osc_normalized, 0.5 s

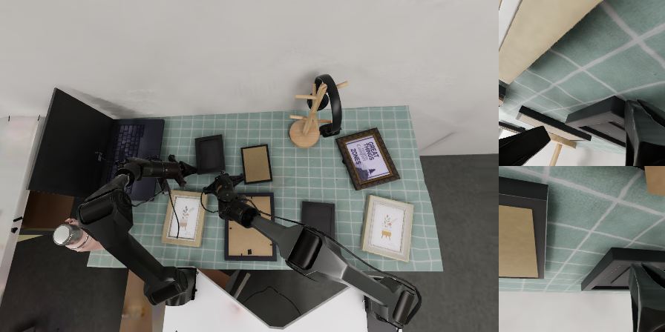R 352 193 45, 58 26 -77, -38 93 2, 0. L 378 316 16, 18 -65 -74, 81 52 -26, 0. Camera 153 8 893, 27 10 -96, 4 -100 -9

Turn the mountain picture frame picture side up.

[0.000, 0.000, 0.000, 0.000, 0.000, 0.000, 1.00, 0.072, -0.099, 0.195, -0.031, 0.004, -0.003, 0.38]
